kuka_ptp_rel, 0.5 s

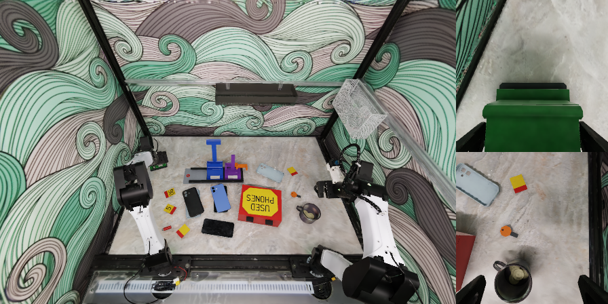R joints -20 64 58 -54 -11 -21, 266 -367 190, 52 2 -85, 6 -100 1, 93. L joints 17 123 87 -20 -2 -3, 507 461 49, 52 19 -83, 35 -94 0, 92. Camera -120 60 894, 64 0 -77, 0 -100 1

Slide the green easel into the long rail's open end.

L: PTP_REL {A1 0.02, A2 0.49, A3 -0.07, A4 0.72, A5 0.02, A6 0.02}
L: GRIP(93.0)
